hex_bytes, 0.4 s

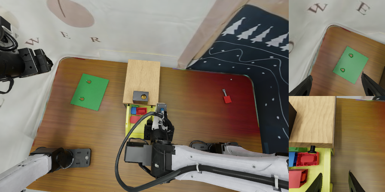R 62 537 57, 6 73 68, 100 -2 -6, 40. L -334 381 204, -11 89 45, 96 -2 27, 81. Camera 609, 2 96 27, 100 -2 0

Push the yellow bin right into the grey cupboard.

77F7B55967C58306668F47598C9A7290C7D0613207
